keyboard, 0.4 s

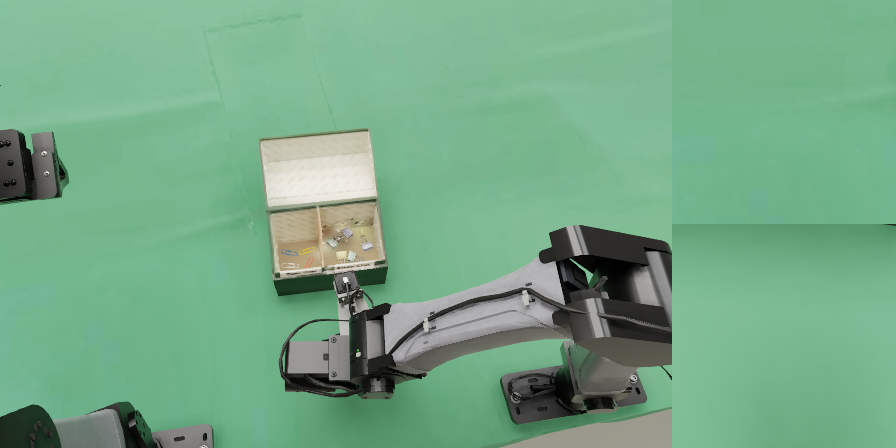R 33 774 215, -4 91 41, 97 -6 23, 12. L -356 486 321, -7 90 44, 98 -1 18, 92. Camera 799, 0 88 48, 100 0 0

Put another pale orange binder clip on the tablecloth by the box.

R> d4 r6 j1 x4
